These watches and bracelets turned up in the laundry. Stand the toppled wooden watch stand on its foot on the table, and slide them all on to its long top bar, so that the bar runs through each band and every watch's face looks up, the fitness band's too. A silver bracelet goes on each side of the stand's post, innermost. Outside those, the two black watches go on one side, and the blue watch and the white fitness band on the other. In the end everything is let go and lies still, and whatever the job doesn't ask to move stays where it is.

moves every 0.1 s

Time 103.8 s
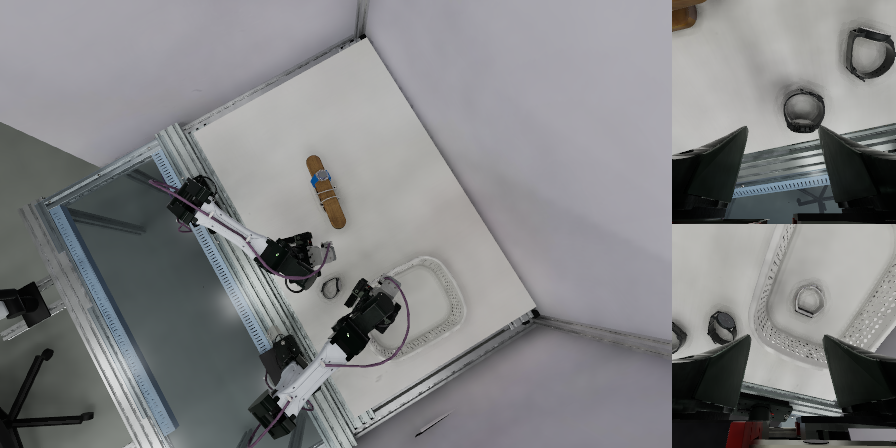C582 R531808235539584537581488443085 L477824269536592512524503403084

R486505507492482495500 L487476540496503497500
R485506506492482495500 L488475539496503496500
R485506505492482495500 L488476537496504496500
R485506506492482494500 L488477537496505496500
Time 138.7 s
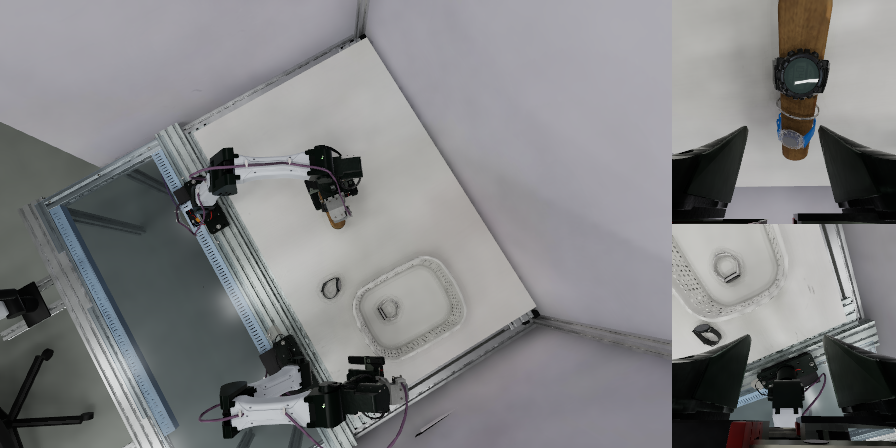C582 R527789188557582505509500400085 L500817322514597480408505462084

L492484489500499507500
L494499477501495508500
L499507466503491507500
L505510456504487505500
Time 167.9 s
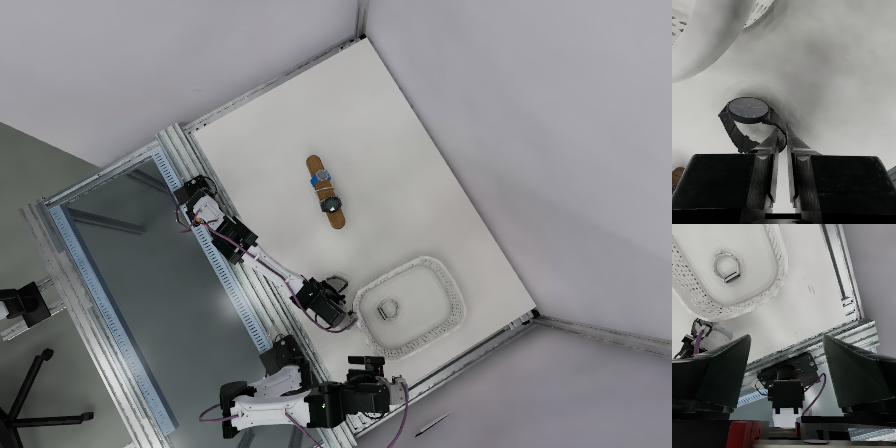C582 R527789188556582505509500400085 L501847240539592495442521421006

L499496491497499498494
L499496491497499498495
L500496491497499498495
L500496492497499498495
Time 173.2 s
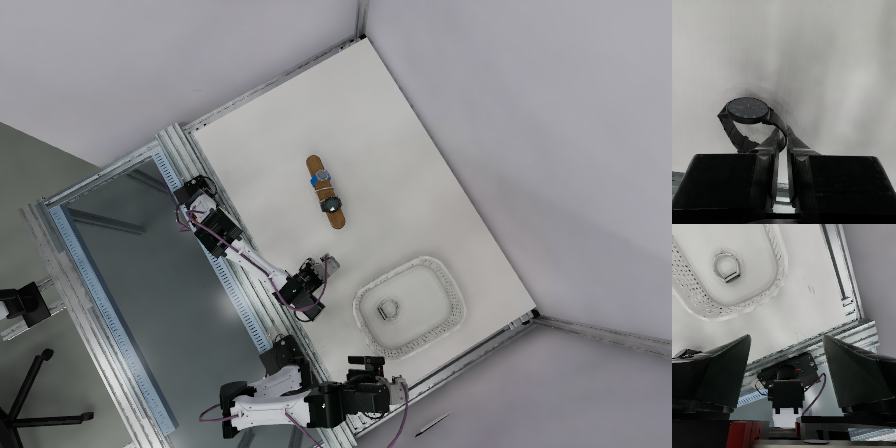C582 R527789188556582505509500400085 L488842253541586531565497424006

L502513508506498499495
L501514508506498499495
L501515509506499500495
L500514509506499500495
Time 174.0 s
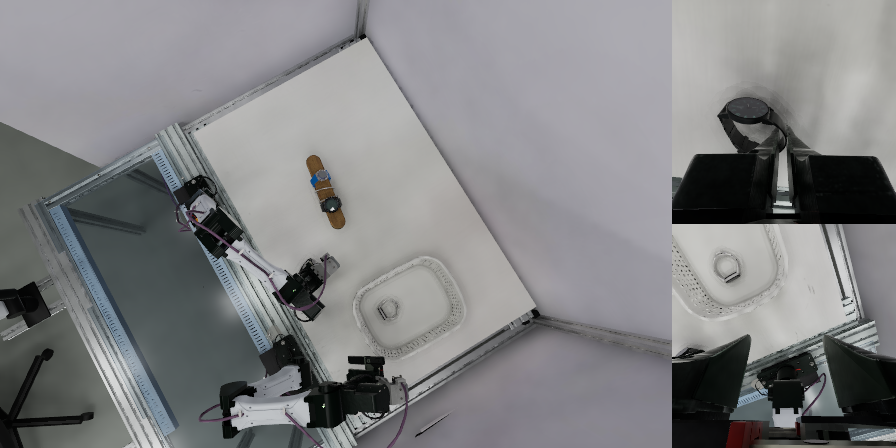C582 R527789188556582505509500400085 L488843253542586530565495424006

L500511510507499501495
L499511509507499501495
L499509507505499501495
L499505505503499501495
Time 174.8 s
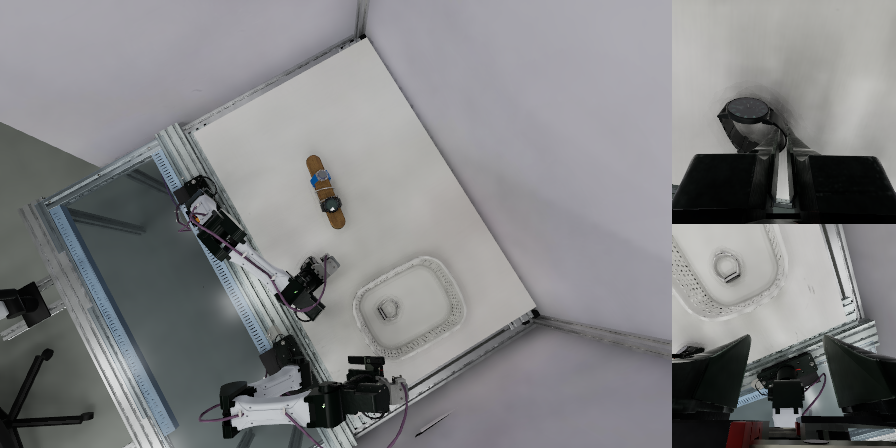C582 R527789188556582505509500400085 L489846255542584535566498425006

L499500501500500501531
L499500501500500501531
L499499500500500501527
hold
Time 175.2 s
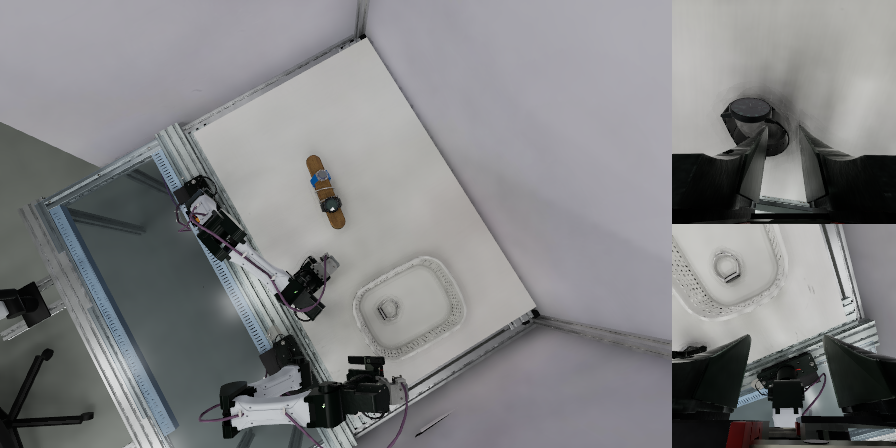C582 R527789188556582505509500400085 L488846256541584536566500425035

L501499497
L502499497
L502499497
L502495496
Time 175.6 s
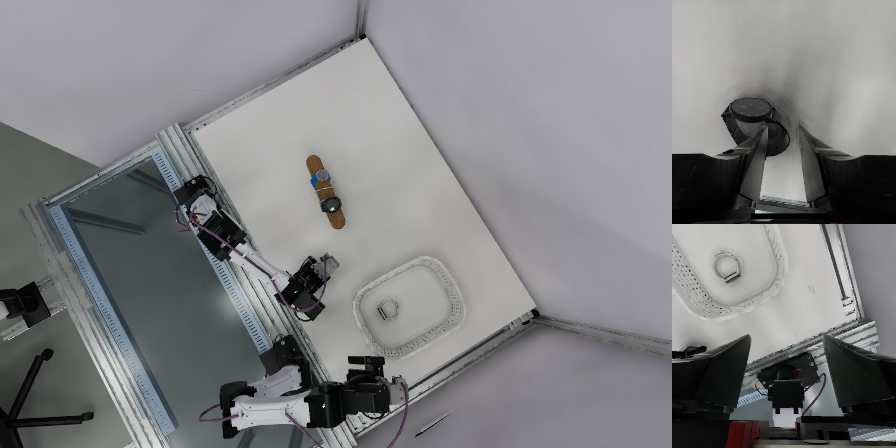C582 R527789188556582505509500400085 L488845255541584536566500425035

L502491496
L502480495
L501472495
L500465495
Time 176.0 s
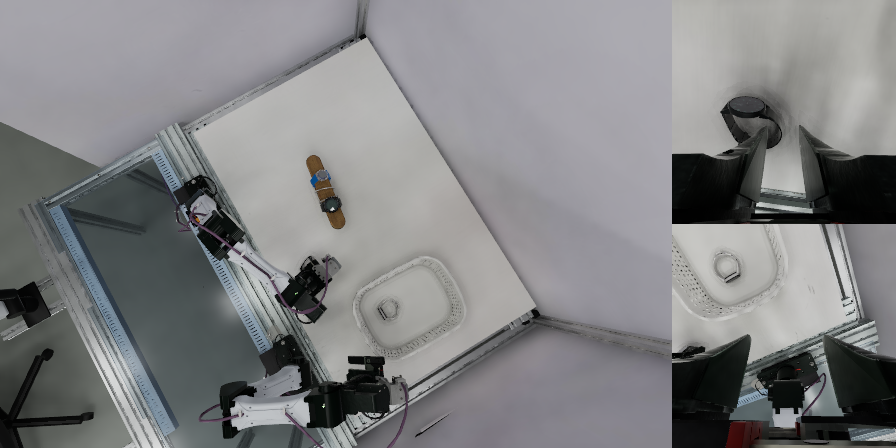C582 R527789188556582505509500400085 L490840254542584535566498425035

L498462495
R497503505501499503500 L496468499
R494506511501499505500 L494474503
R488513522501499509500 L492478515500495502540
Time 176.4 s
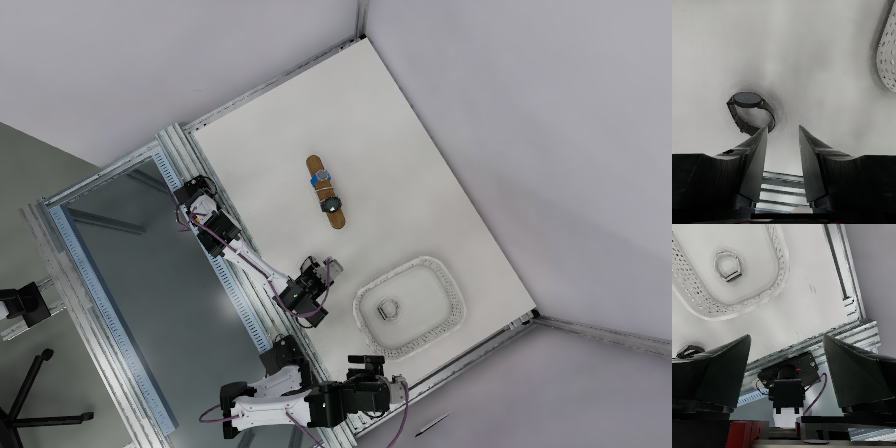C582 R527790189555583506510501401085 L491832252542584535566499425041

R482519531500500513500 L493476525498492502540
R481519527499502513500 L494475525497491501538
R479521524498504515500 L497468533495488500511
R478522522498506515500 L496465538493485500507
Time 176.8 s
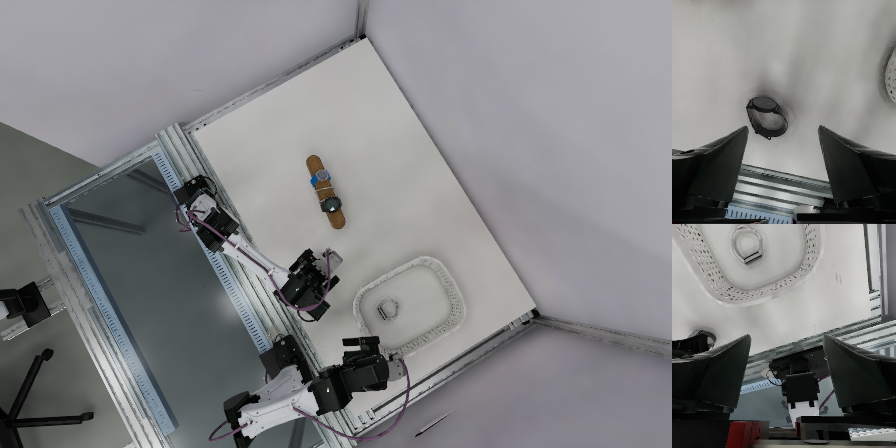C582 R522793201546588510515504401085 L490828259538584539572500430084

R477523523498506516500 L494465541493484501500
R475523527498505517500 L491469544492483501500
R475523527497506517500 L489473545492482502500
R476521524496505516500 L488478542493484503500
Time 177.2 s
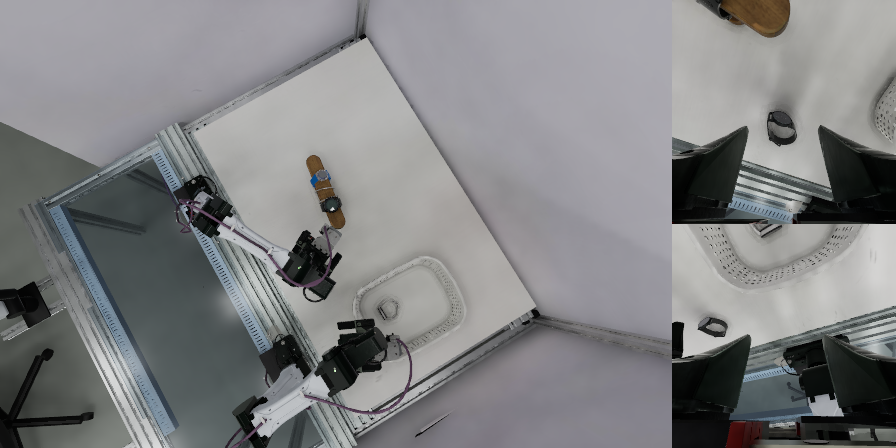C582 R516799211533594511515506401085 L491819272532586540582496443084

R475520526496505516500 L488480542492483503500
R475518527497505517500 L488483543492483503500
R476515526498505516500 L487485539492484503500
R475514529499504516500 L487486541492484502500
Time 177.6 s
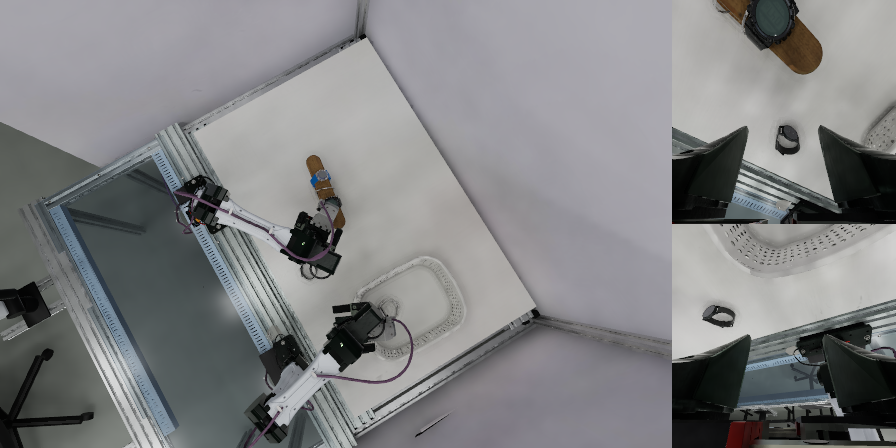C582 R510805220518598507513505401085 L491815286524588541591495459084

R475512531499504516500 L487487541492483502500
R476509530500503514500 L487489537493485502500
R477510532500503515500 L488489538492484502500
R476511533500503515500 L488491538492484502500
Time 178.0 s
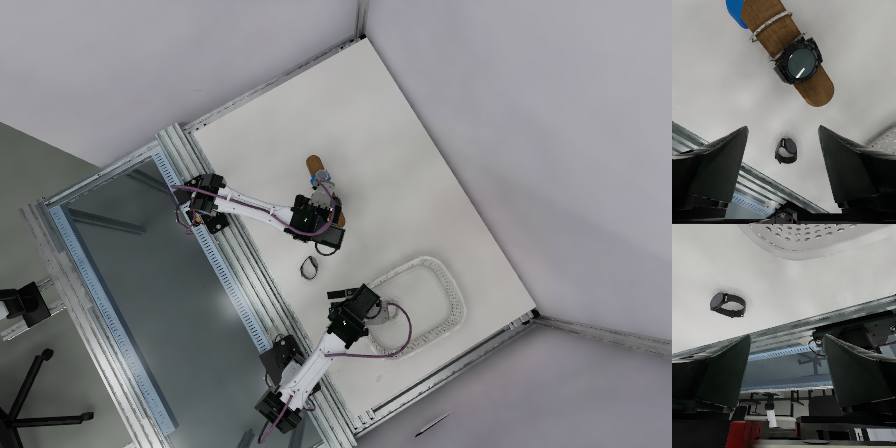C582 R504810230505600506512505401085 L490813298516590540596495474084

R479510533501502514500 L488492535492485502500
R478513535501502515500 L488492537492484501500
R479515537501502515500 L487493536492484501500
R480515536501502514500 L488493533492485501500
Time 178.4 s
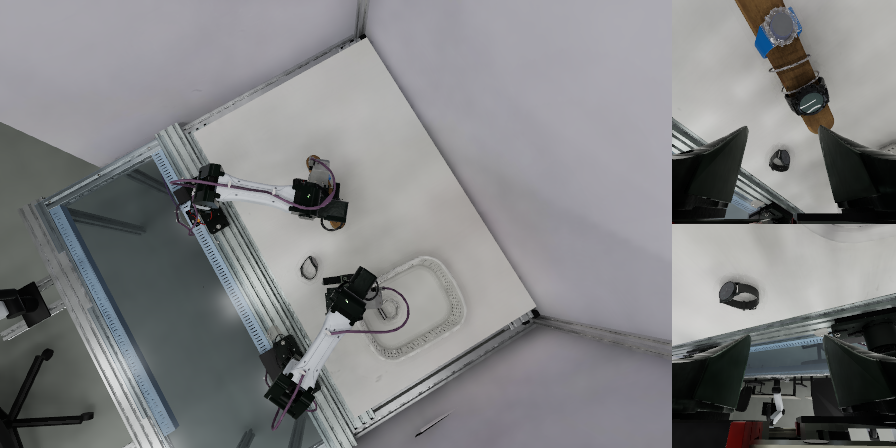C582 R498816239491599505511506401085 L490813311508592538599495491084

R479518537502501514500 L488494535492485501500
R479520536502502514500 L489496535492485501500
R480519535502502514500 L491496533492485500500
R481523534502502513500 L492499535492484500500
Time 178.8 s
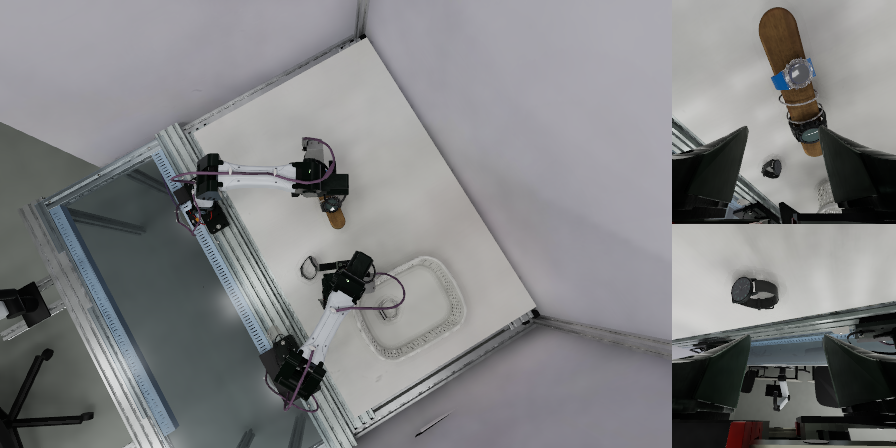C582 R493824249478598505510507401085 L487813324500594535600497507084

R482525532502501513500 L494501535491483500500
R484522528502501511500 L496503531492485499500
R486516521501501509500 L497507528492486500500
R490509515501501506500 L498511522493489501500
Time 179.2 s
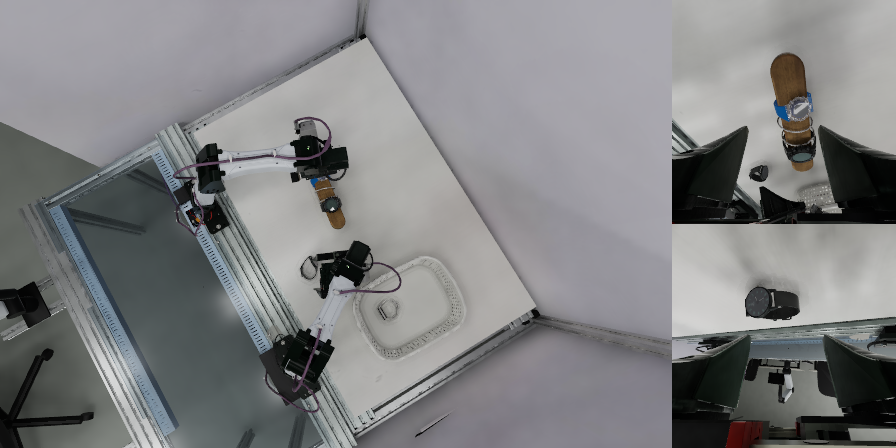C582 R489832256470595506509509401085 L486814336495595530597497523084

R492504511501501505500 L500511518493490500500
R494502508501501504500 L501509515494491500500
R494503506500501504500 L501506512495492499500
R494502505499501504500 L502504508495494498500
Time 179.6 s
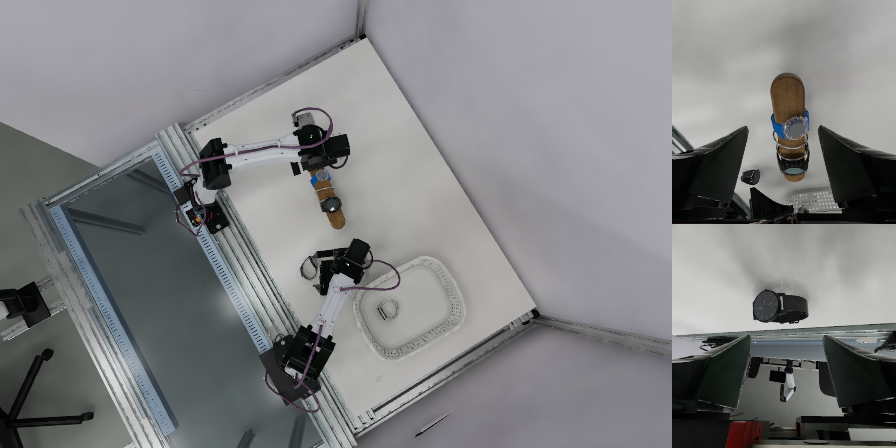C582 R489834259468595508509511401085 L485817342491596527595500531084

R494501503499500503500 L501504505495495498500
R494500501498500503500 L501504505496496498500
R494498501499500503500 L502504506496495498500
R494498500498500503500 L503506506496495498500
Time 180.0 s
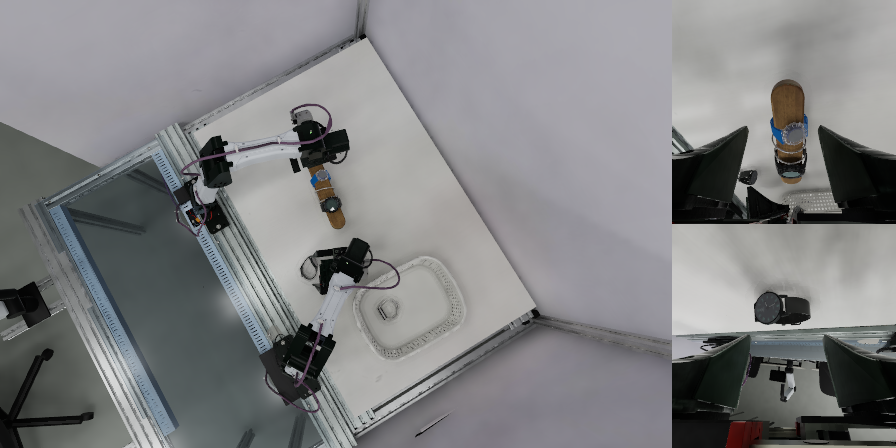C582 R488834259468594508509511401085 L484818344490596526594501534084

R495498500498500503500 L503506507496495498500
R495498499 L504504505496496498500
R496498498 L505502502497497497500
R496498496 L505500500497498497500
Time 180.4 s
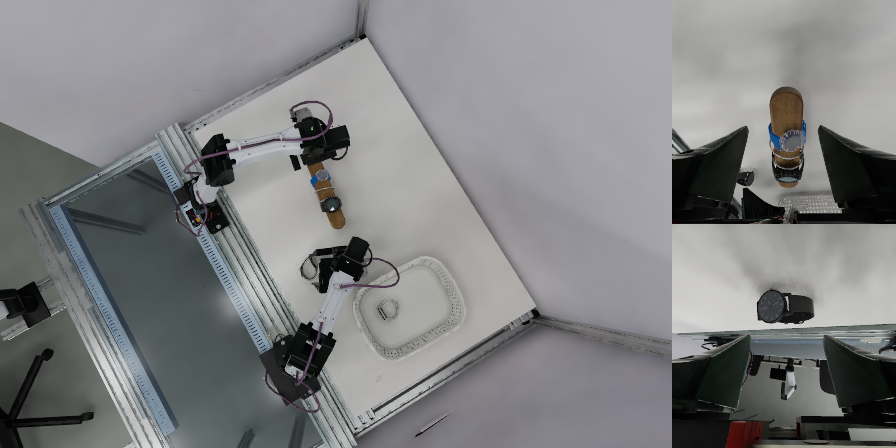C582 R488834260466594508508511401085 L484819346489596524593502536084

R498499496 L504500498497498497500
R499500497 L504500498497498497500
L504500499497499497500
L503500499498499497500
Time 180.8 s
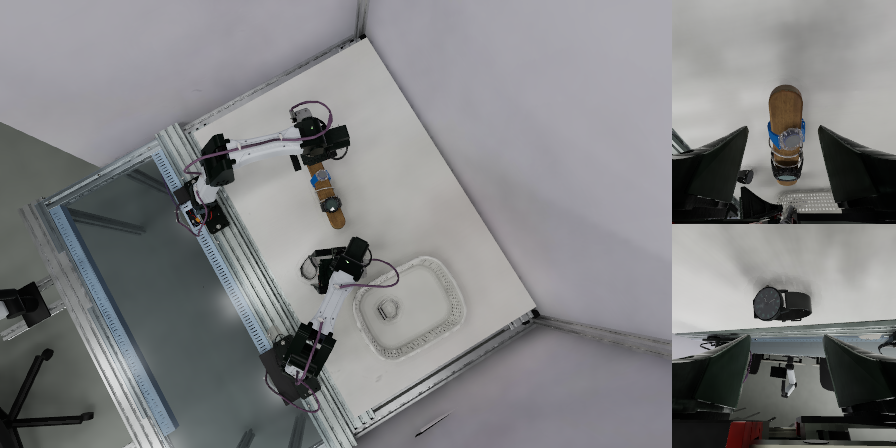C582 R487834259465594506508510401085 L485819346490597523593501537084

L502500500
hold
hold
L498499499
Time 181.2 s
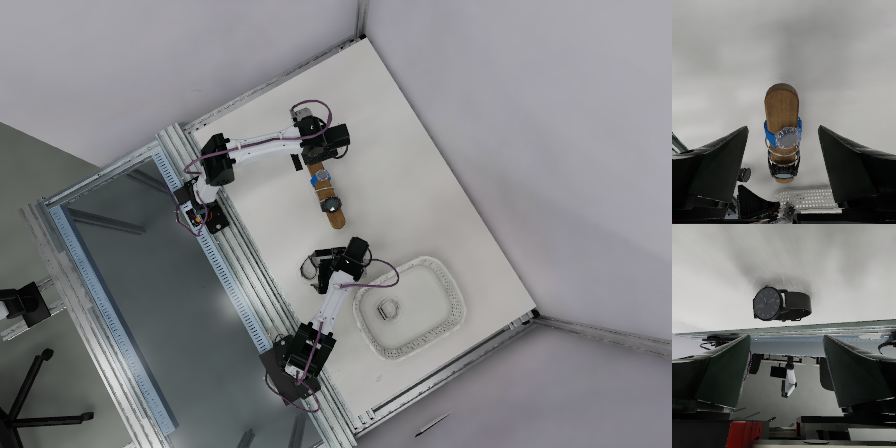C582 R487834259465594506508510401085 L486819346492597522593500538084

L497499500
L497499500
L497499500
L497499500
L498499500
L498498500
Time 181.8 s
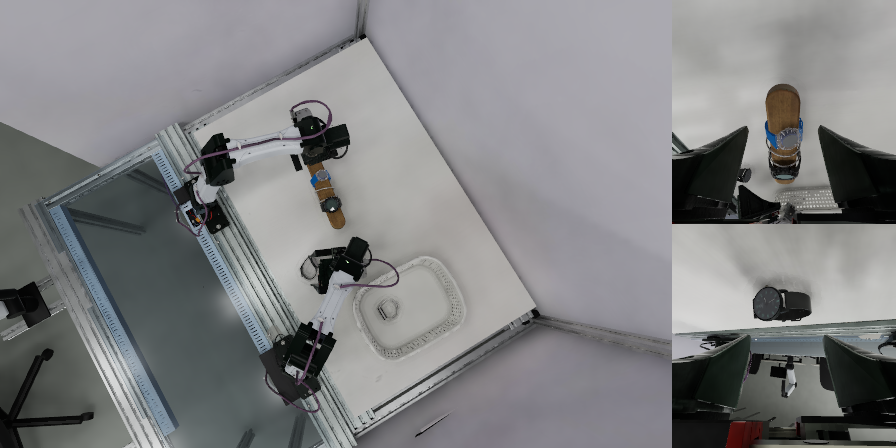C582 R487834259465594506508510401085 L486820346491597522593500538084

L499498500
L499498500
L499498500
L499498500
R499502501501500500500 L499498500
R498504502502499501500
R497507503503498502500
R496510503504498502500
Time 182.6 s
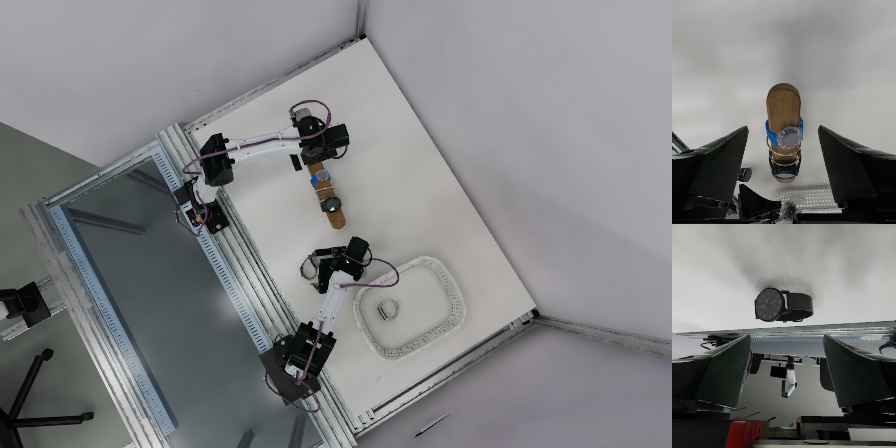C582 R487834260465593507508511401085 L485819346491597522593500538084

R494511502504497503500
R494511500504497503500
R493512499503496504500
R492512499503496504500
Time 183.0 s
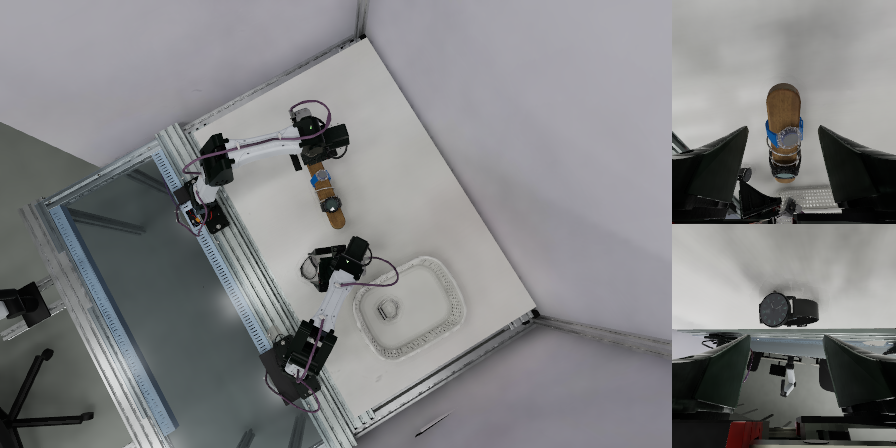C582 R486836261463592510509514401085 L485819346491597522593500538084

R493510498502496503500
R494508497502497502500
R495505496501497502500
R495505496
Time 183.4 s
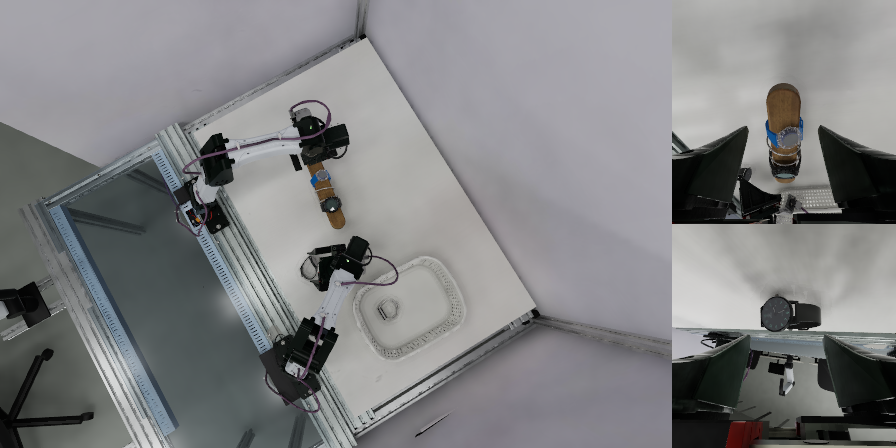C582 R486837262462592511510516402085 L485819346491597522593500538084

R495505495
R495505495
R495504496
R497502497
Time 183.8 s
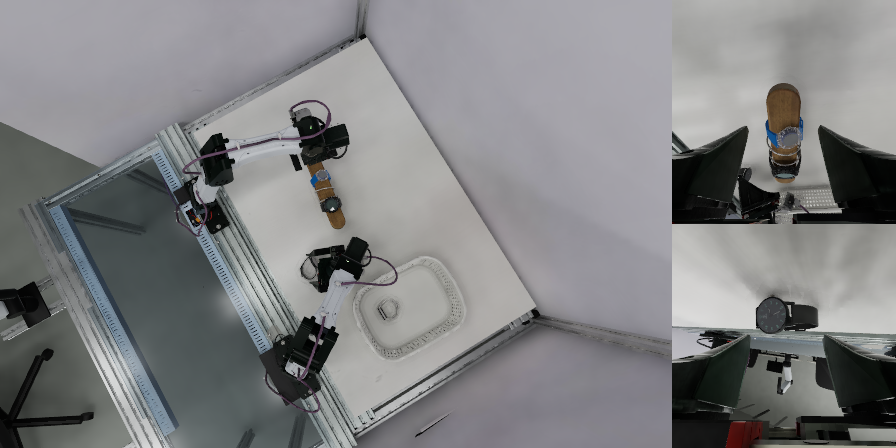C582 R485838261461591510511515402085 L485819346491597522593500538084

hold
hold
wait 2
R499502500
R499503500
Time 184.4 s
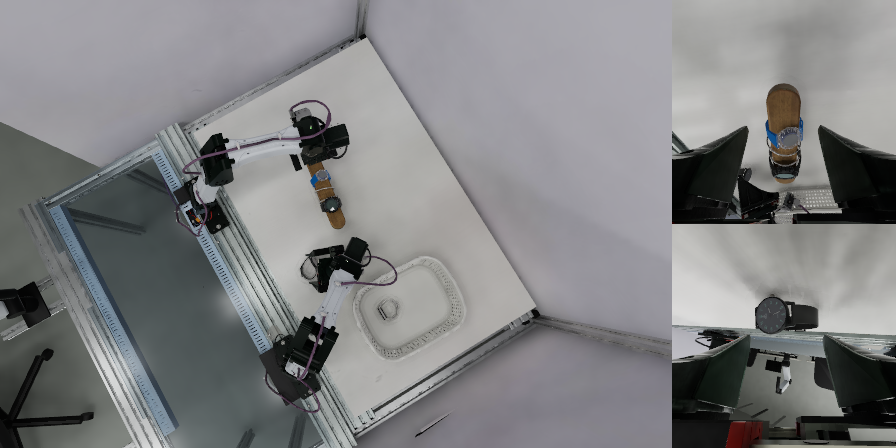C582 R485838261460591510512516402085 L485819346491597522593500538084

R499506500
R499508501
R498509502
R498510502
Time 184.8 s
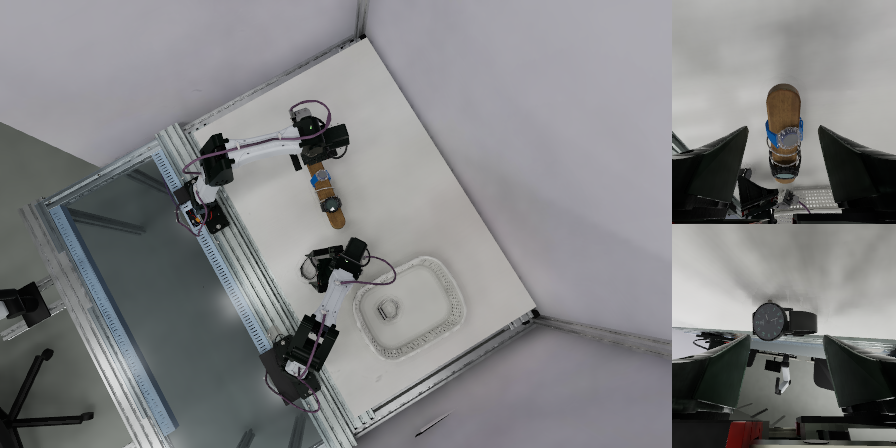C582 R484841260460591510513516402085 L485819346491597522593500538084

R498509503
R499509503
R500506503
R499507503
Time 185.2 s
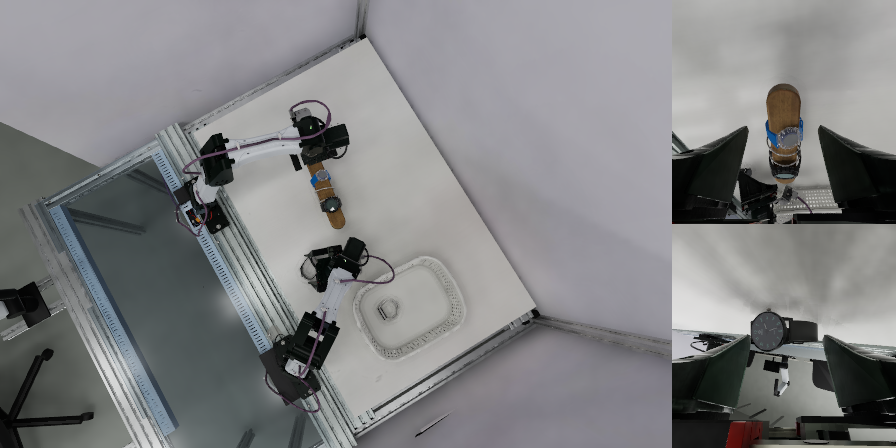C582 R484843261460591510513516402085 L485819346491597522593500538084

R499507503
R499506503
R499505503
R500504503
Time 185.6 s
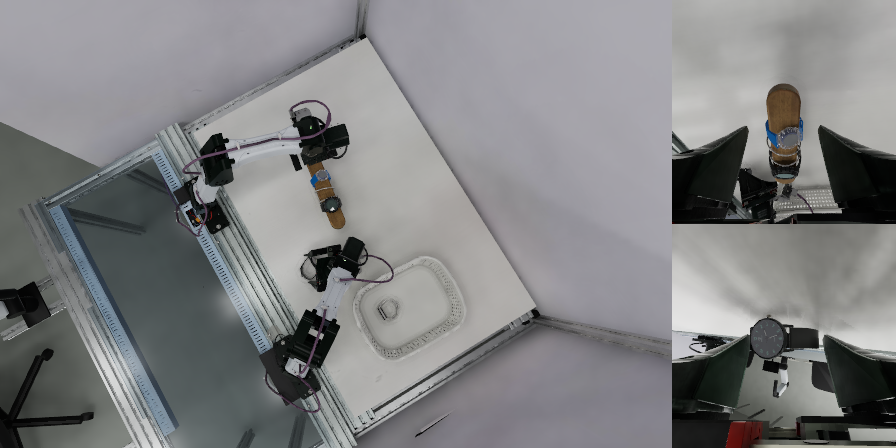C582 R483845261460591510514517402085 L485819346491597522593500538084

R500503502
R500502501
hold
hold
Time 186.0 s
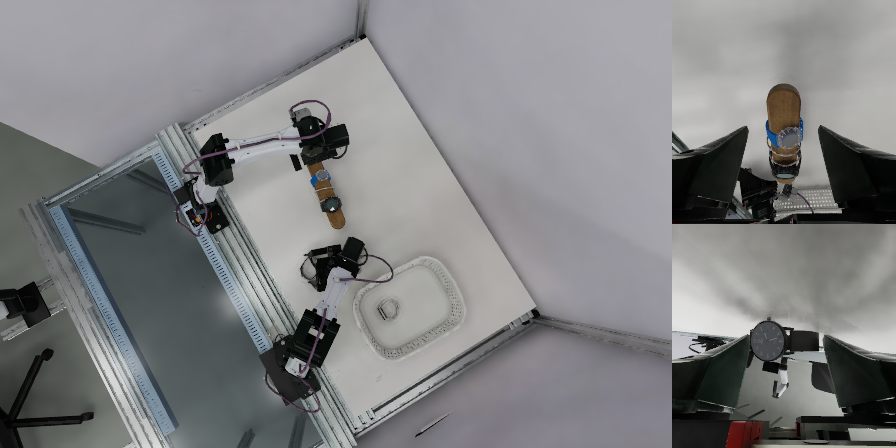C582 R483846261460591510514517402085 L485819346491597522593500538084

hold
R500500501499503500476
R500500501499503500476
R500500501499502500482
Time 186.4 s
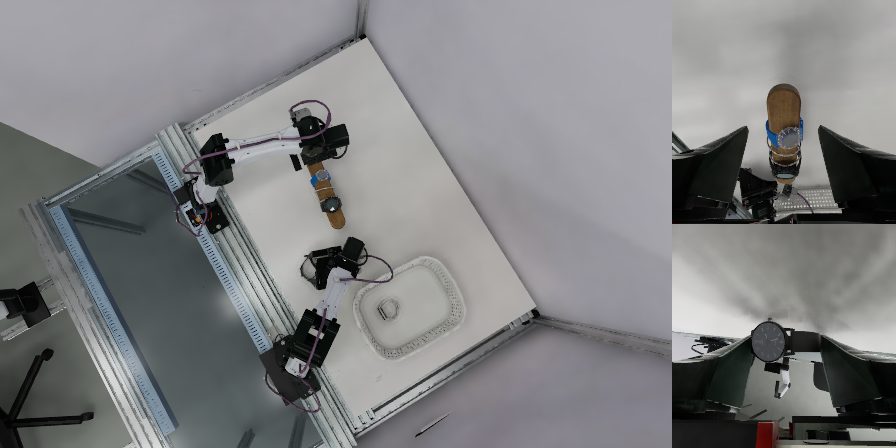C582 R483846261460591510512516402075 L485819346491597522593500538084

R500500500499501500487
R500500500500500499487
R500500500500500499487
hold
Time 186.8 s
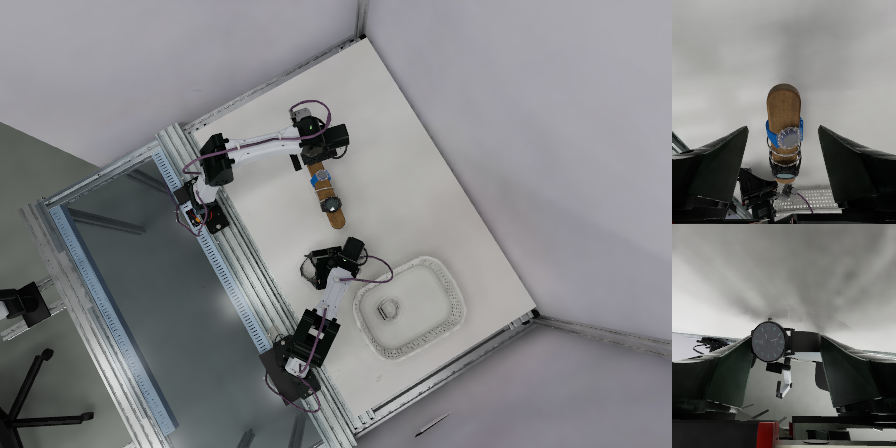C582 R483846261460591510511516402075 L485819346491597522593500538084

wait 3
R500494500 L500505501
R500489500 L500510502
R500477500 L500519503
R500465500 L503525505
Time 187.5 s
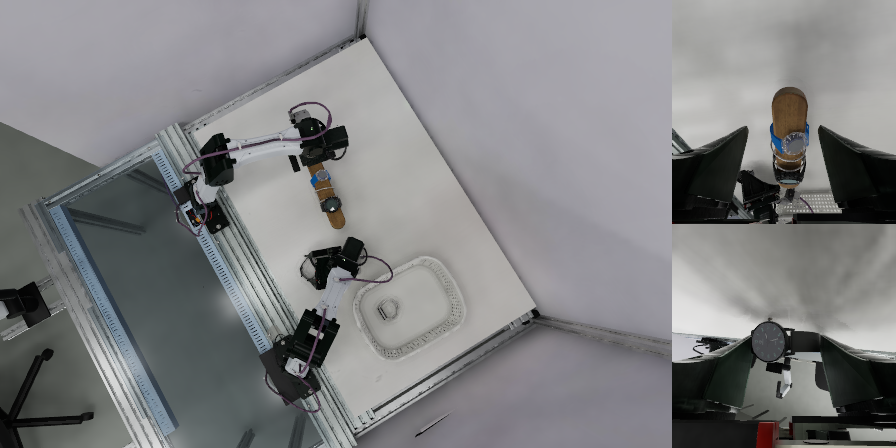C582 R483845261460591509512515402075 L483823345488597521593503537084

R503462502503497498490 L506527506
R508461507508495496490 L509526506502500497500
R513469510513490492490 L511520507502500496500
R515477510516485490490 L511517507502500496500
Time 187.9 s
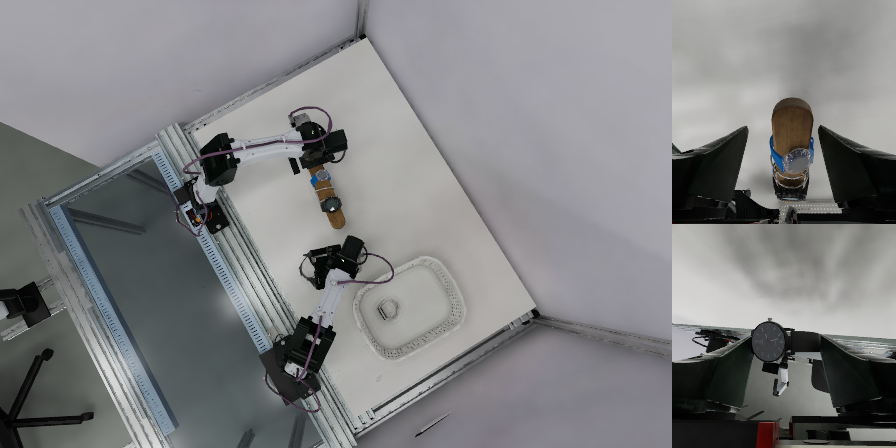C582 R483838262462592512516519403075 L483829345488597521593503538084

R517481511519482488490 L509514506501500497500
R520482515522480486490 L507511505
R522481518525479485490 L507508505
R523482520526479484490 L506507505
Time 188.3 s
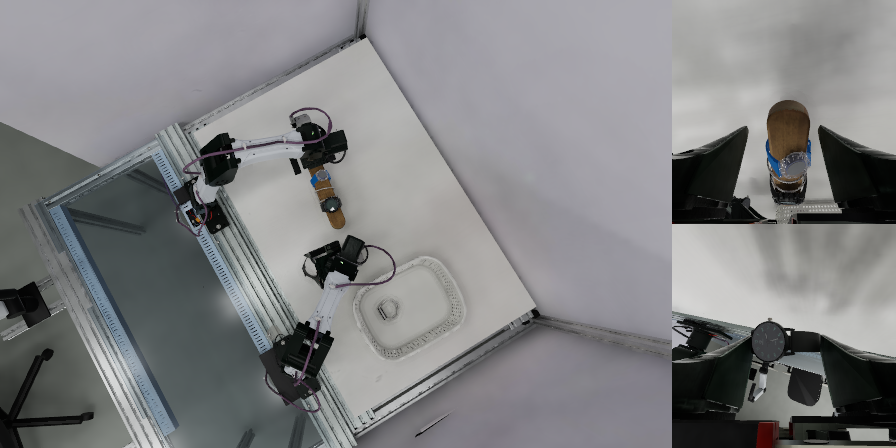C582 R486836264467592519534530411075 L484830345490597522593501538084

R523483519526479484490 L505507504
R523485518525479484490 L504507504
R523486516525479485490 L504507504500500500460
R524486516525479485490 L502506503500500500460
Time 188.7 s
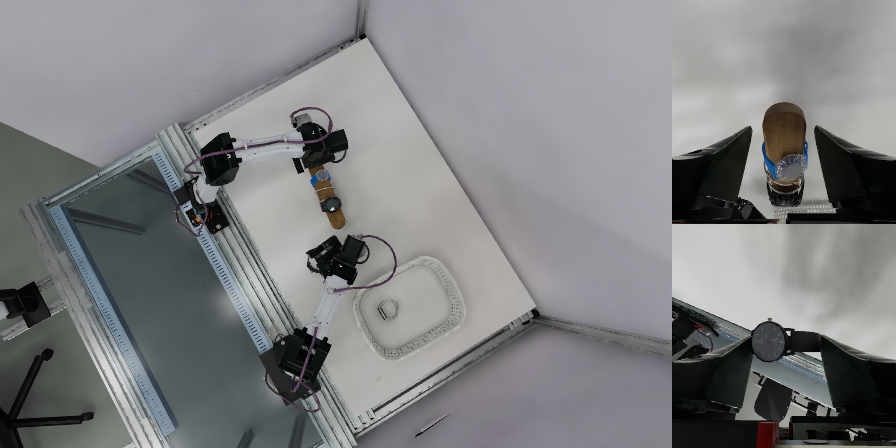C582 R489835267473591531553541426075 L485831346491597522592500538062

R525485517526479485490 L501504501500500500464
R523484519527479485490 L501501500500501500489
R522482520528478485490 L500502500500501500490
R522481521528478485490 L500501500500500500490
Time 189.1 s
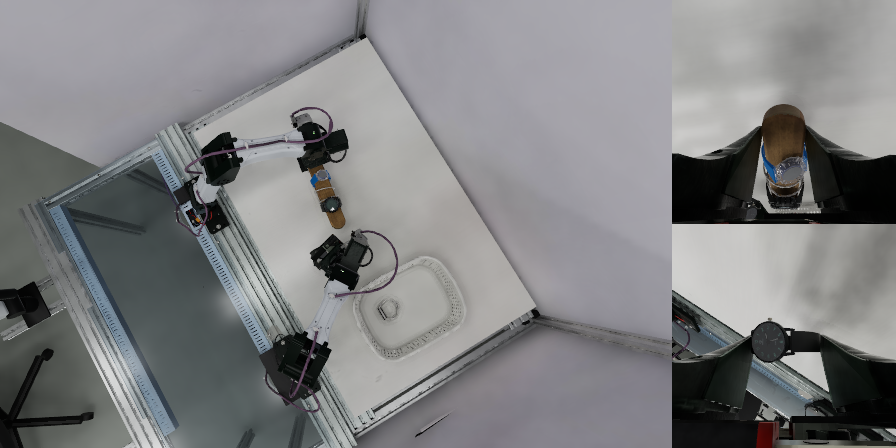C582 R493834269475587542570546445075 L485831346490597522592500538049

R522480522528478485490
R523479522529478485490
R522479522529478485490
R522478522529477484490
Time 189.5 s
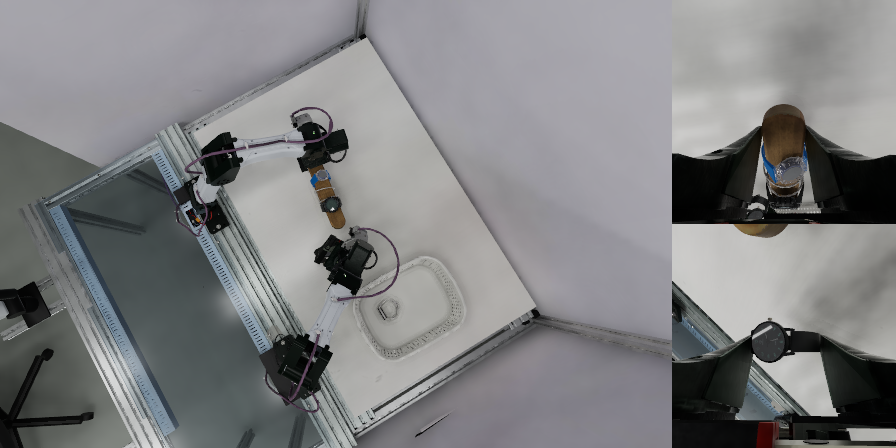C582 R497834272475581553582547467075 L485831346490597522592500538049

R522476523530477484490
R521475523530477484490
R521475522530477484490
R521475522530477484490
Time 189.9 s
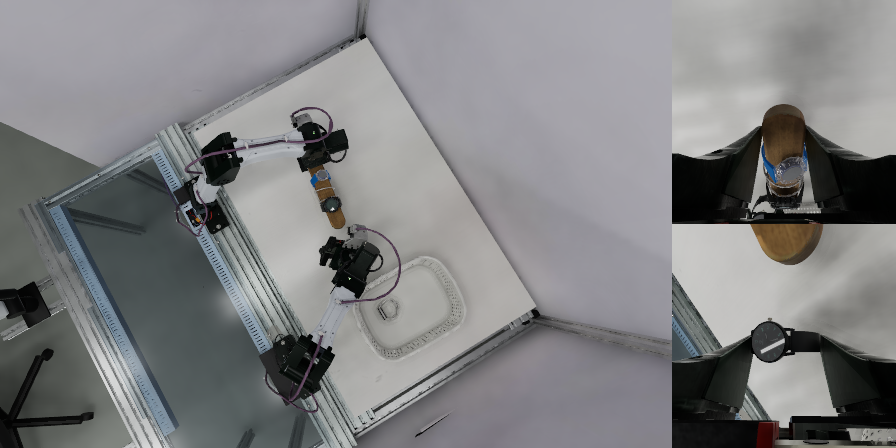C582 R501832276472573563590542492075 L485831346490597522592500538049

R520476522530477484490
R520477521530477484490
R519479520529477484490
R518482519528478485490
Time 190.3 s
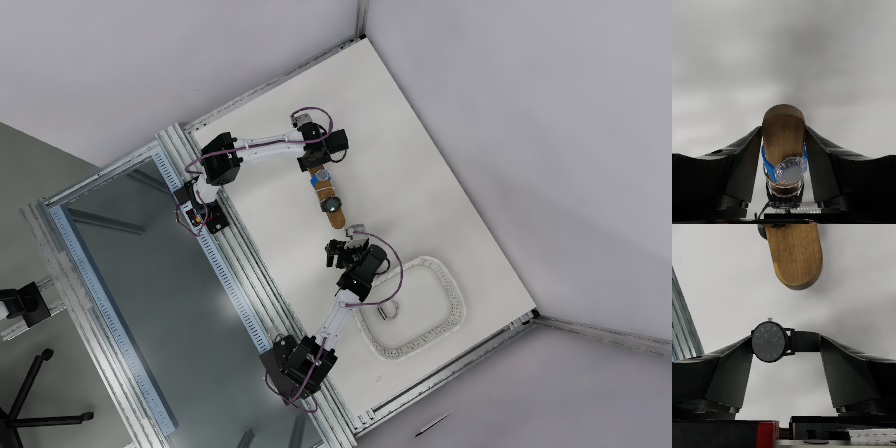C582 R505828279467562571594530517075 L485831346490597522592500538049

R514486516522483488490
R511491516518486491490
R509492516516488492490
R509493516515490493490
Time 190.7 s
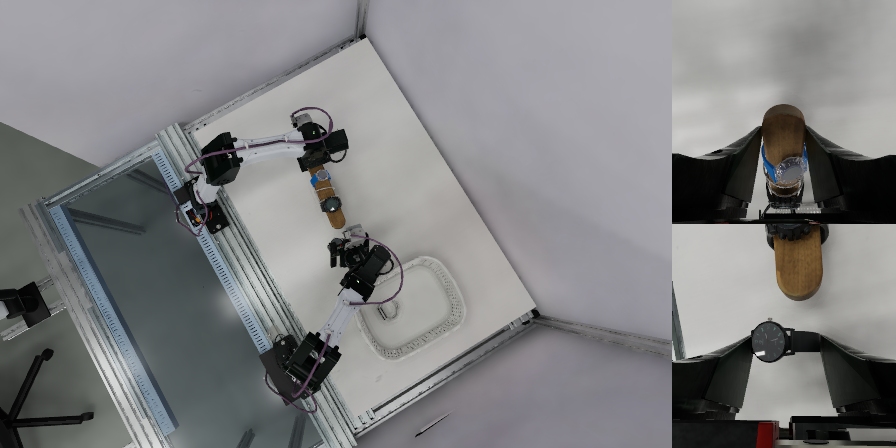C582 R506829281462556574593522531075 L485831346490597522592500538049

R509492515513492494490
R509491514512494495490
R508492514511495496490
R507492513510496497490
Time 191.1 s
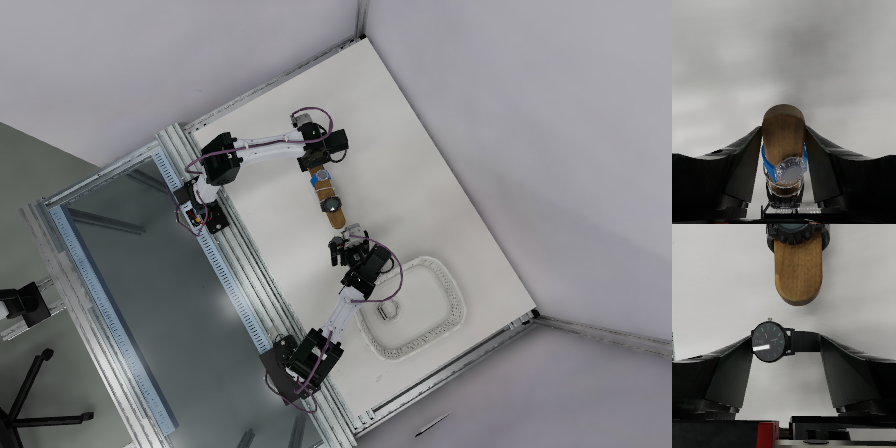C582 R507830283461554574592518535075 L485831346490597522592500538049

R507492512509497497490
R506490510508497497490
R505489509508497498490
R505490508507497498490
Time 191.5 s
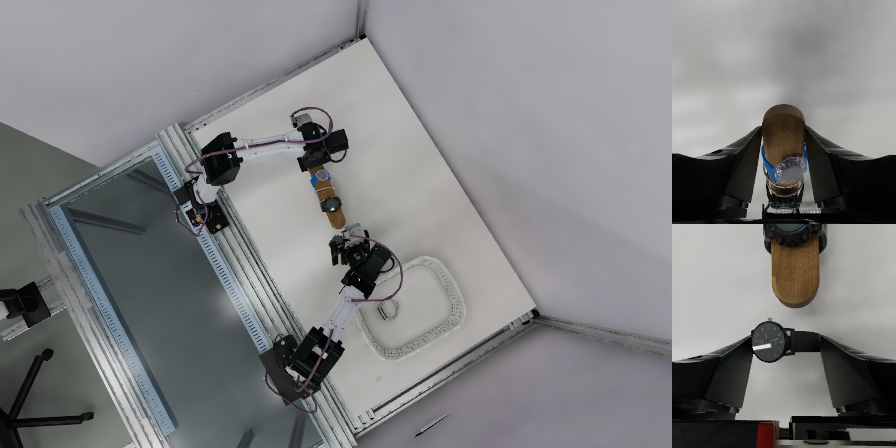C582 R507830284461553575592517536075 L485831346490597522592500538049

R505490508507497498490
R505491507506498498490
R505492506505498498490
R505493504504499498490
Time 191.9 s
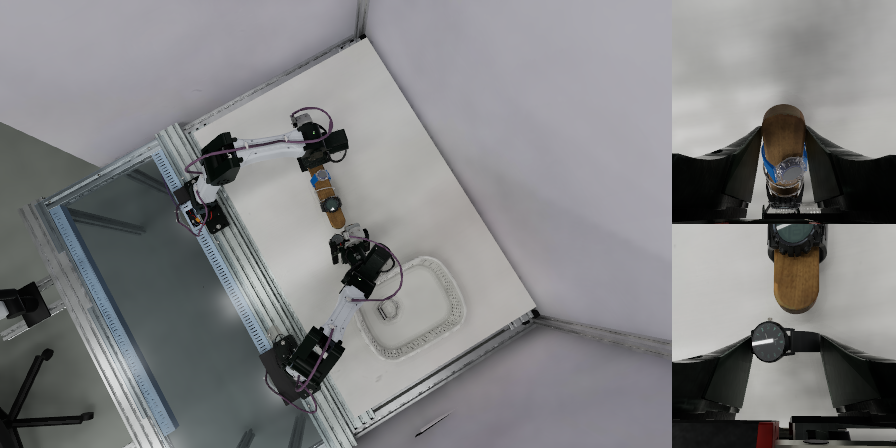C582 R507829285459550576591515539075 L485831346490597522592500538049

R505495503
R504496503
R503497502
R501498501
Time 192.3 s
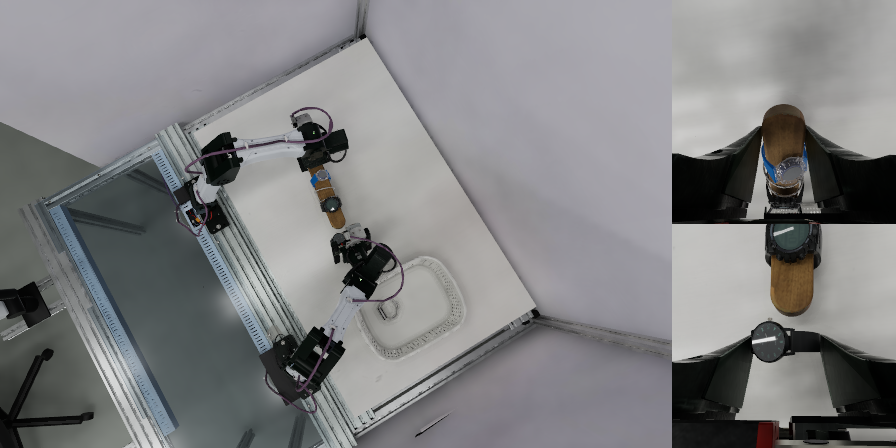C582 R508828286459549577591513540075 L485831346490597522592500538049

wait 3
R499502501
R498503503499502501490
R497504505
R496505506
R496505504
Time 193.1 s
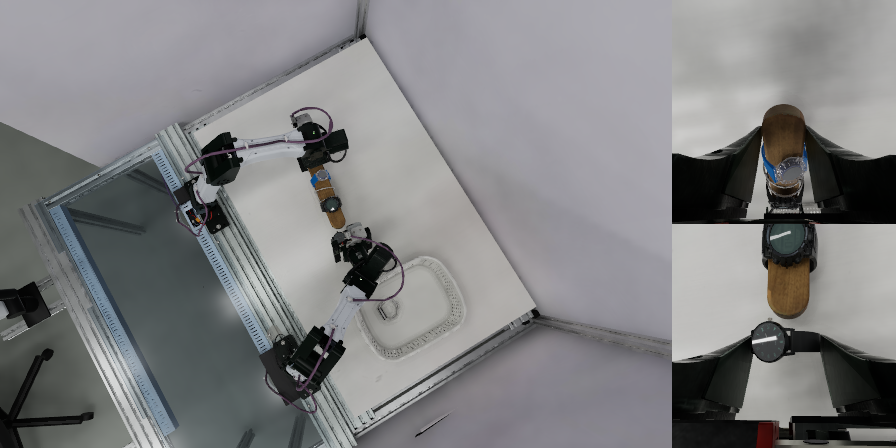C582 R509828287460548578591512539075 L485831346490597522592500538049

R496505503
R496504502
R496505501
R496505501
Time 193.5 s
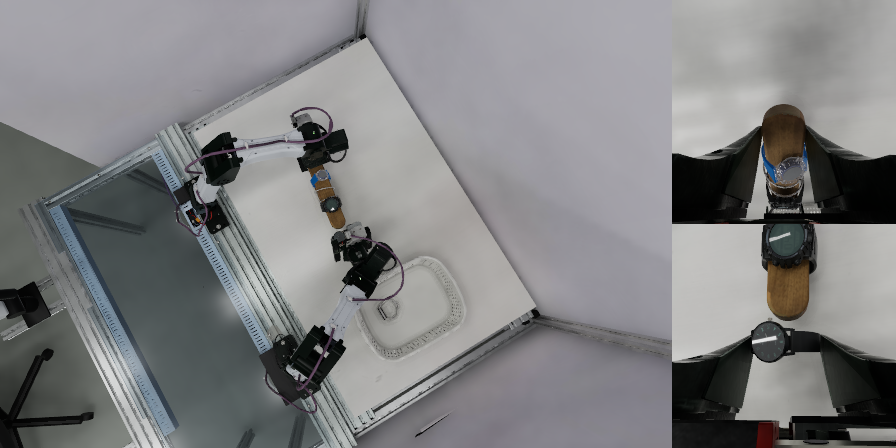C582 R508828287460548578591512539075 L485831347490597522592500538049

R496505501
R497505500
R499505499
R500504498
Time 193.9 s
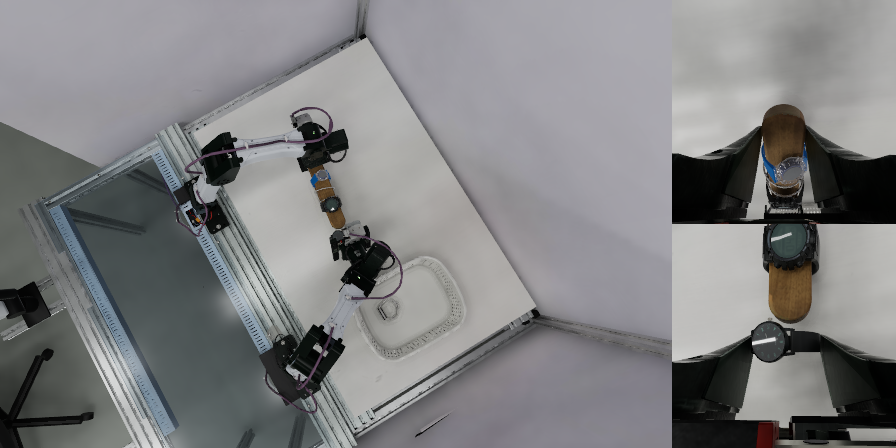C582 R508828288460548578591513538075 L485831347490597522592500538049

R500503498
R500502498
R499502498
R499502498
R499502498
R499502498
